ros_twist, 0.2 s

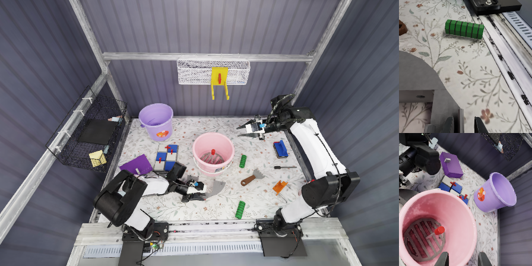R 308 -118 351, 12 89 -44, 80 18 57, 27. L 136 47 61, -22 -84 -50, -97 24 3, 20. Camera -141 71 878, 64 -2 -76, -2 -100 1

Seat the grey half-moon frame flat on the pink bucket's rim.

right_twist: {linear: {x: 0.000, y: 0.000, z: 0.000}, angular: {x: 0.00, y: 0.00, z: 0.00}}
right_gripper: {position: 0.027}
left_twist: {linear: {x: -0.002, y: 0.001, z: 0.001}, angular: {x: 0.00, y: 0.00, z: 0.00}}
left_gripper: {position: 0.020}
